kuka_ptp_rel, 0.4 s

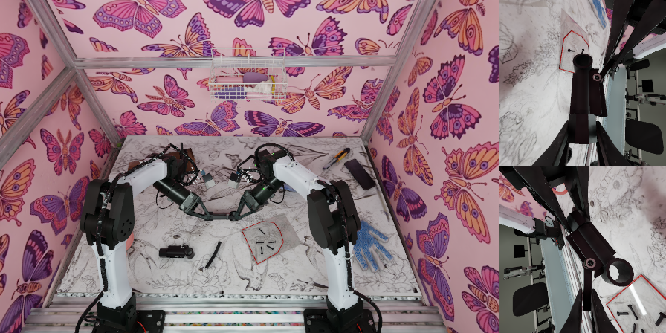R joints 27 120 97 -74 -53 -25, 284 -14 131, -42 69 -59, 54 -33 -78, 9. L joints -13 121 90 -81 56 48, 294 94 114, -39 -76 -51, -55 -25 80, 30. Camera -116 -51 884, 62 0 -78, 0 -100 -1

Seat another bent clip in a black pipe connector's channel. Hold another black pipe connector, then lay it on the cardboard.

R: PTP_REL {A1 0.08, A2 -0.09, A3 -0.05, A4 0.10, A5 -0.01, A6 0.11}
R: GRIP(0.0)
L: PTP_REL {A1 0.11, A2 0.00, A3 0.01, A4 -0.05, A5 -0.07, A6 0.00}
L: GRIP(0.0)
